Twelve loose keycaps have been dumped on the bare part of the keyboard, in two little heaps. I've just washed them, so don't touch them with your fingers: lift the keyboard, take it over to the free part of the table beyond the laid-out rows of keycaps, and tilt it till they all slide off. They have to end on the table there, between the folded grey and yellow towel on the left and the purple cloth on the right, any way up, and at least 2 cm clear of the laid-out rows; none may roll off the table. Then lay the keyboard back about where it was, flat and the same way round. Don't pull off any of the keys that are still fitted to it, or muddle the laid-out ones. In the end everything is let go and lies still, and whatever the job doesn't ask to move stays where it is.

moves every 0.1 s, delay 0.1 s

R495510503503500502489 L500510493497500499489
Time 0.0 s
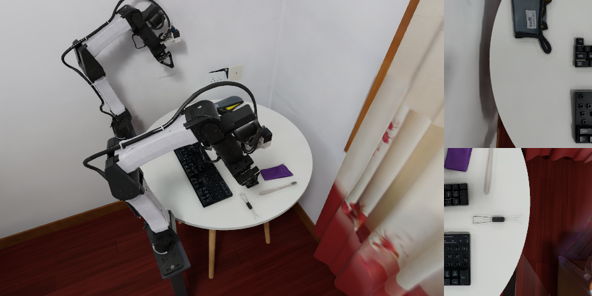C545 R520651382539590520543502410092 L446651543544588519542499409092

R490520507506500503489 L501521486494500497489
R485529511510500505483 L501529478490500495483
R481529513512500505488 L502529472488501493488
R481526515513500505494 L503526469488501492494
R481527515514501505487 L505528468487501492489
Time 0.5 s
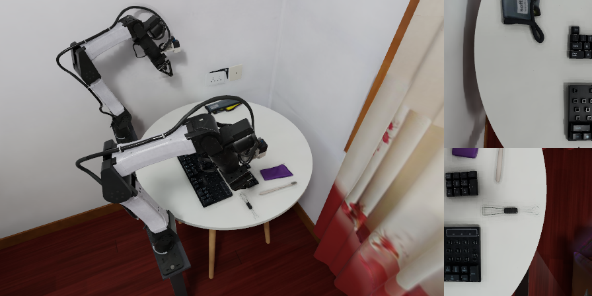C545 R516663385533591527543511411072 L445662538544589512543491410070

R481528515514501505488 L505529467486501492489
R481527515514501505494 L505528469486501492494
R482527515514501505488 L505528468486501492488
R482529515514501506488 L505529467486501492488
R482528514514501506494 L504527468486501493494
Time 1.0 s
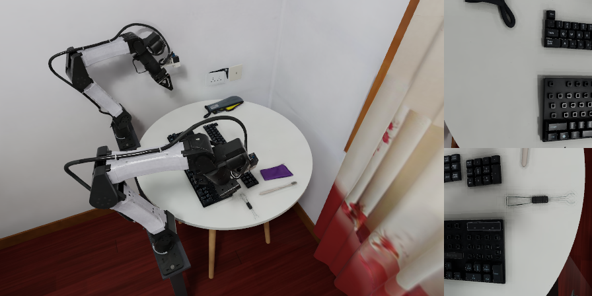C545 R509676390527588540541527413053 L445676528550587499541475412051

R482528515514501506487 L504528468485501493489
R481528515514501506487 L505529468485501493489
R481527515514501507494 L504528468485501493494
R481527515514501507488 L503528467485501493488
R482525515514500506488 L503526468485501493488
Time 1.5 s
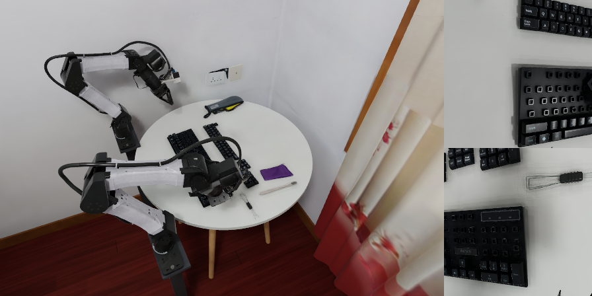C545 R502691394521583552537543417036 L446691518555582486539460417035

R483523514513500506494 L502524470485501494494
R486516512511500505500 L502516476488501496500
R490513509509500503500 L501513481490501496500
R493511507507500502500 L502511485493501496500
R493511506506499502500 L501511486494502497500
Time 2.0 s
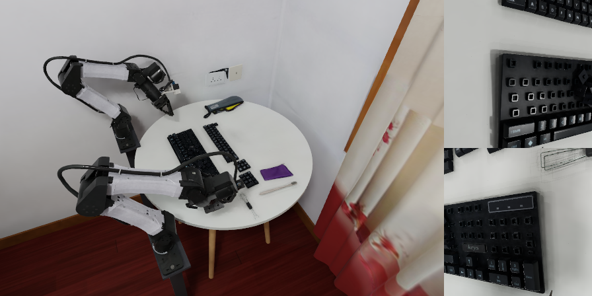C545 R497700398518577561533553422028 L446700511558578477538449423027

R494509505505499501500 L501509488495502497500
R496506504504500500500 L501505490495502497500
R498505504503500500500 L501504491496502498500
R499505504 L502504493497502498500
R499506503 L502506493497501498500
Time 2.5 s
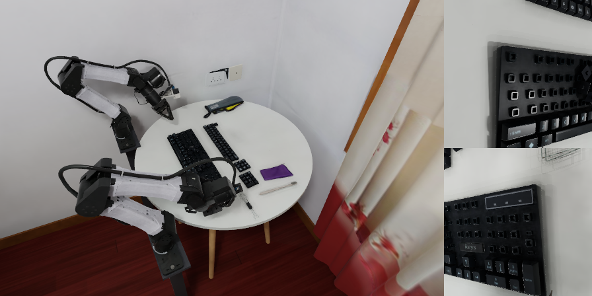C545 R496705399517575563532557424028 L446705509559576474537446425027

R498508503 L502508493497502498500
R498507503 L501507493497502499500
R498504503 L501504493497502499500
R498502503 L502501493497502499500
R498501503 L502500493498502498500
